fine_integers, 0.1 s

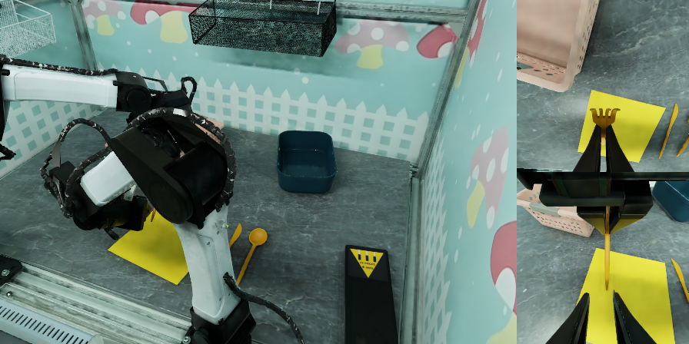R 201 6 91, 77 11 -63, 13 -99 -2, 30. L 313 7 104, 21 1 -98, 10 -99 1, 7. Camera -298 -460 656, 76 28 -59, 35 -94 0
20070,613,9106,-27650,-1603,-13222,2961,31305,689,10398,-31177,-1578,-3388,653

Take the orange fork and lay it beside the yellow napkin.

19639,-4282,9663,-28072,-1521,-12945,3010,29520,2878,10325,-31315,-1121,-2043,0
